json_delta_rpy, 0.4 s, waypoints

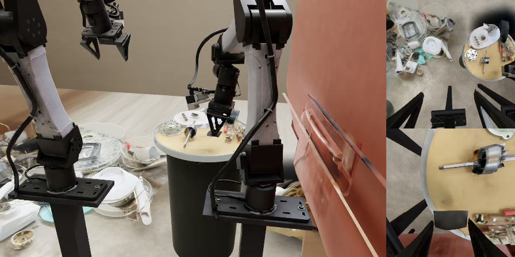R 294 -115 68, -6 17 -98, 99 -15 -9, 59. L 292 206 285, 46 -2 -89, -7 -100 -1, 85. Camera -515 -166 404, 91 14 -38, 15 -99 0

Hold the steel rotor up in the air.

{"right": {"position": {"x": 15.6, "y": -9.3, "z": 42.1}, "rotation": {"roll": 9.2, "pitch": 4.6, "yaw": -29.1}, "grip": 0.20}, "left": {"position": {"x": 31.6, "y": -96.9, "z": -69.4}, "rotation": {"roll": 0.5, "pitch": 6.3, "yaw": 2.8}, "grip": 0.82}}
